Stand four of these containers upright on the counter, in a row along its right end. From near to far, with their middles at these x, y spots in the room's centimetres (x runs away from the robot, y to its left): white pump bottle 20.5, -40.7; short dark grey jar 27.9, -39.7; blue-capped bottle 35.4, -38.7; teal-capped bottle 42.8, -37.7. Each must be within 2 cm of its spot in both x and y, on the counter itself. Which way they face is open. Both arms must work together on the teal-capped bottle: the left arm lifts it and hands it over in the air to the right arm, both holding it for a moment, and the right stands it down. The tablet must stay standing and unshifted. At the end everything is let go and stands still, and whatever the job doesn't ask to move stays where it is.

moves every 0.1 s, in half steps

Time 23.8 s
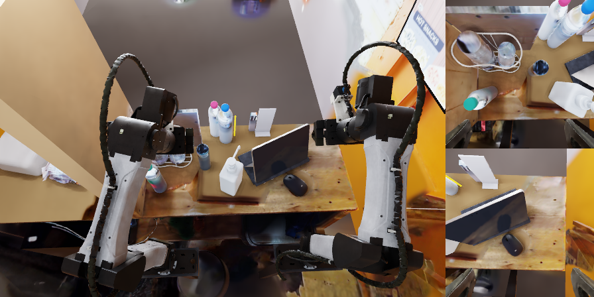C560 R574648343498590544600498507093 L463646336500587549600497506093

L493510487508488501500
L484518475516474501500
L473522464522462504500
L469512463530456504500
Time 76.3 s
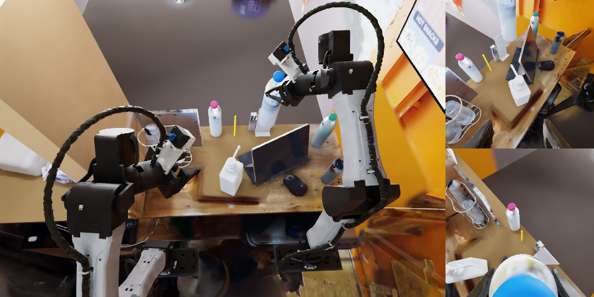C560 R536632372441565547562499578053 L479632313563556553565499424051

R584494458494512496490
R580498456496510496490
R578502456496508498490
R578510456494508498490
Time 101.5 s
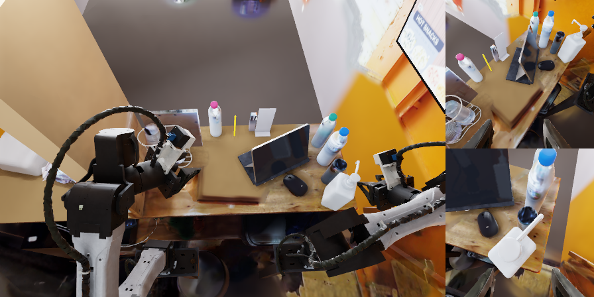C560 R602666315481574565594495533056 L479632313563556553565499424051

R503472516501518510500
R503486508501510508500
R504488506502506504500
R504488506
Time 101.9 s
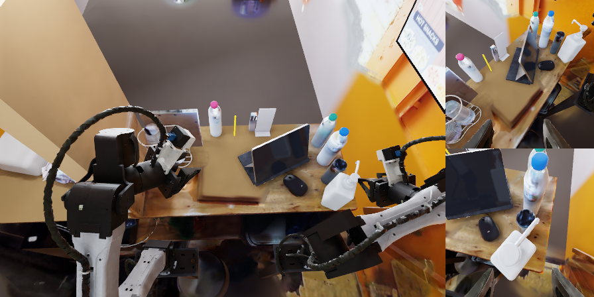C560 R601664316483573566596499526056 L479632313563556553565499424051

R504488506
R504488506
R502492506
R500496504
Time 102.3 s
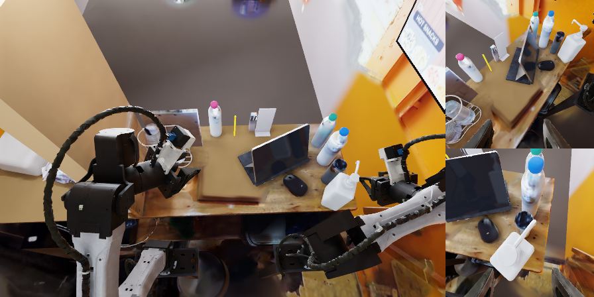C560 R602663317484573566597499525056 L479632313563556553565499424051

hold
hold
hold
hold
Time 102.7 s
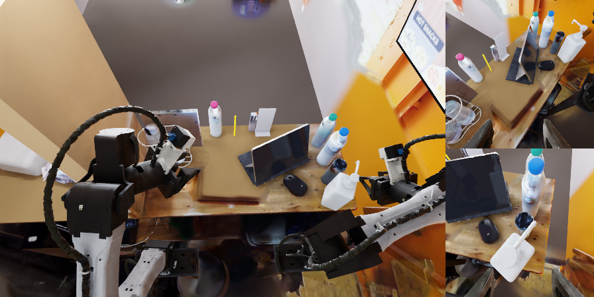C560 R602663317483573567597500525056 L479632313563556553565499424051

hold
hold
hold
hold
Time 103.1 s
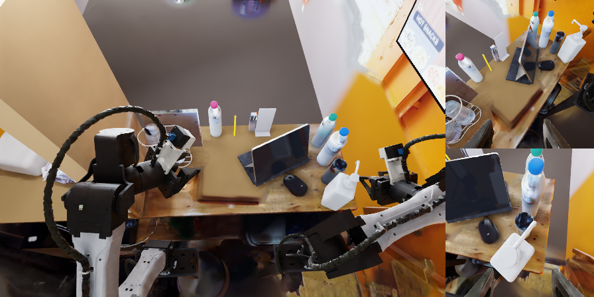C560 R602663317483573567597500525056 L479632313563556553565499424051

hold
hold
hold
hold
